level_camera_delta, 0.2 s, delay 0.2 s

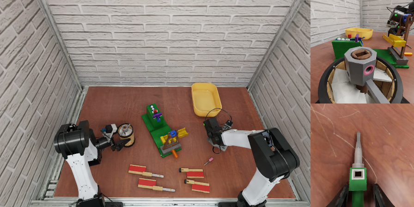R 357 886 468, 42 81 42, 76 -5 -65, 42. L -153 824 469, 88 7 47, 48 0 -88, 71. Camera 901, 0 77 63, 100 0 0

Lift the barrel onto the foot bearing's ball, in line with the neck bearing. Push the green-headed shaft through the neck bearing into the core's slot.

R500496508529503480502 L500500500500500500458
